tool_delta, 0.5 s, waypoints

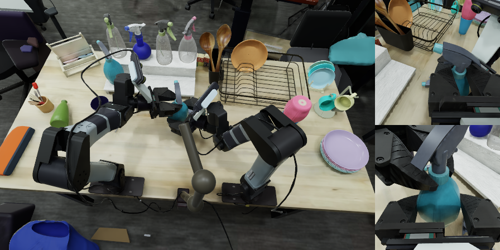R -38 739 480, -80 26 54, 56 1 83, 82. L -26 660 474, 93 25 25, 28 -8 -96, 28. Camera 849, 1 87 49, 100 -1 0

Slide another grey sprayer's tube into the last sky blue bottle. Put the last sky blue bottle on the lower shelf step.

R504499499502501499460 L489510474500500501513
